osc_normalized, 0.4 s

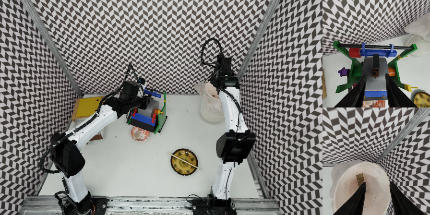R 556 -392 337, 75 -43 -50, -21 -88 43, 50. L 472 35 252, 72 -33 -61, -37 -93 7, 41. Camera -103 -68 887, 63 2 -78, 1 -100 -1

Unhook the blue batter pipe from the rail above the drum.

[0.000, 0.000, 0.000, 0.000, 0.000, 0.000, -0.08, 0.005, -0.017, -0.007, 0.014, -0.031, -0.008, 0.15]
